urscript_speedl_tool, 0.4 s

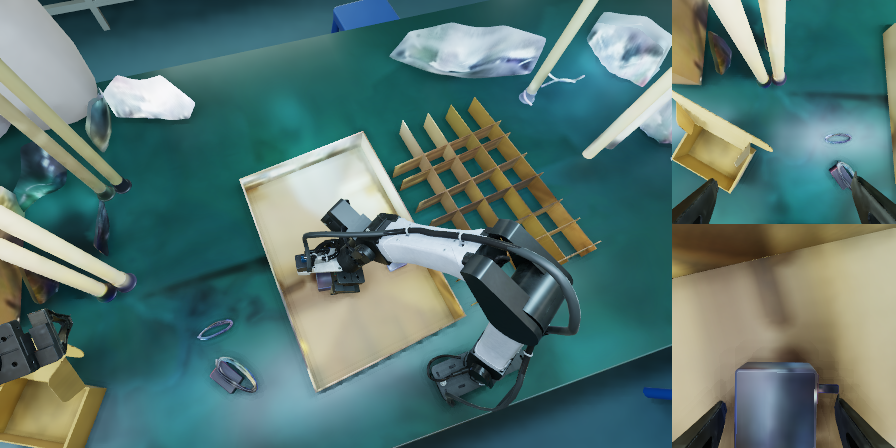R -12 793 238, -43 90 -8, -18 0 98, 78. L -418 498 63, -16 87 46, 94 -1 35, 92. Camera 819, 0 91 42, 100 0 0

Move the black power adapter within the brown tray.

speedl(in_tool([0.001, 0.000, 0.001, 0.00, -0.01, -0.01]), a=5) # right
rq_move(38) # right
speedl(in_tool([0.000, 0.000, 0.000, 0.00, 0.00, 0.00]), a=5) # left
rq_move(0) # left
